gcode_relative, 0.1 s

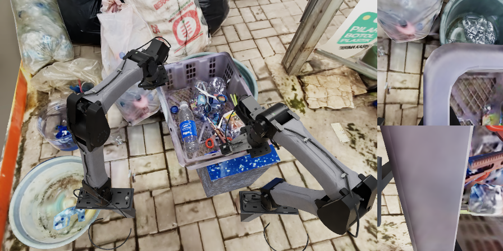R 155 -222 178, 14 -3 -99, 95 30 13, 14. L 434 126 176, 43 0 -90, 32 -93 16, 15. Camera -167 -28 908, 48 3 -88, 3 -100 -2

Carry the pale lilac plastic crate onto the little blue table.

T1 G91 G1 X-2.0 Y-13.4 Z-2.1 A0.2 B0.2 C-0.3 S0.0
T2 G91 G1 X-0.2 Y-14.7 Z-0.9 A0.1 B0.0 C-0.3 S0.0
